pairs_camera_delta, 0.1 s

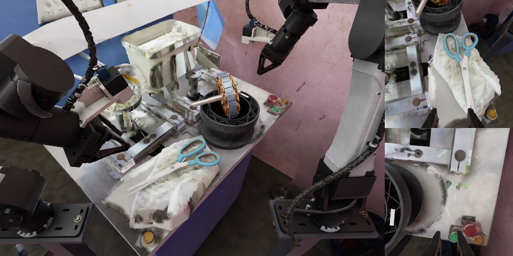R 213 -178 686, -32 53 79, 55 -57 61, 20. L -133 22 410, 56 23 80, 58 58 -57, 33. Camera 506, 1 -70 -71

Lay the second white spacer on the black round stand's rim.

R: position x=+16 y=+5 z=+16 rotation rx=-1.7 ry=-4.2 rz=-10.5 grip=+1 | L: position x=+0 y=+0 z=+0 rotation rx=+0.0 ry=-0.1 rz=+0.0 grip=+1
